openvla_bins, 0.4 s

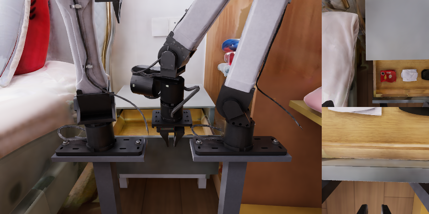R 30 99 563, 2 84 54, 100 -1 -2, 15. L -181 -279 628, 5 66 75, 100 0 -7, 92. Camera 594, -3 -94 -35

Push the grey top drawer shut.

128 130 129 127 128 129 2 128 128 128 128 128 128 254
